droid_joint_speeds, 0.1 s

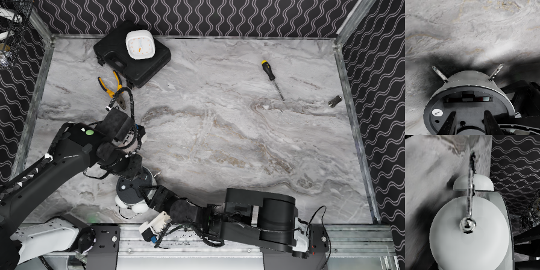R joints 79 119 33 66 16 -87, 130 127 47, 44 84 -31, 11 29 95, 53. L joints -28 79 51 -58 15 -8, 183 159 93, -6 -25 -97, -33 -91 26, 30. Camera 0 -28 852, 37 -1 -93, 0 -100 1

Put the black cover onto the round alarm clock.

[0.00, 0.00, 0.00, 0.00, 0.00, 0.00, 0.86, -0.02, 0.04, -0.07, 0.12, 0.00, -0.04, 0.68]
